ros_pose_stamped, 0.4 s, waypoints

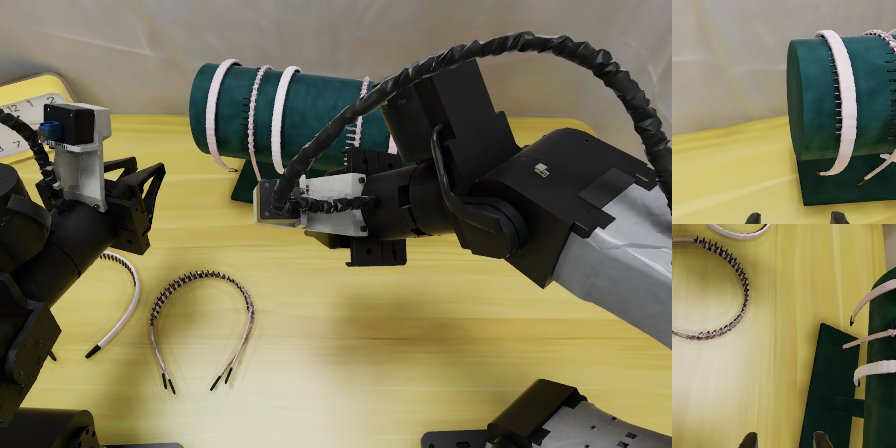R 209 -20 192, 35 63 -69, 89 0 46, 26. L 284 167 181, 91 -32 -27, -32 -95 4, 31. Camera -58 -21 592, 54 -4 -84, -4 -100 2
right_pose: {position: {x: 0.2087, y: -0.0202, z: 0.1919}, orientation: {x: -0.591, y: -0.705, z: -0.386, w: 0.073}}
right_gripper: {position: 0.0258}
left_pose: {position: {x: 0.2835, y: 0.1668, z: 0.1807}, orientation: {x: 0.788, y: -0.118, z: 0.594, w: 0.113}}
left_gripper: {position: 0.0314}

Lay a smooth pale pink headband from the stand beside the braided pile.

right_pose: {position: {x: 0.2046, y: -0.0240, z: 0.2179}, orientation: {x: -0.510, y: -0.727, z: -0.450, w: 0.088}}
right_gripper: {position: 0.0255}
left_pose: {position: {x: 0.2885, y: 0.1426, z: 0.1827}, orientation: {x: 0.794, y: -0.084, z: 0.596, w: 0.087}}
left_gripper: {position: 0.0322}
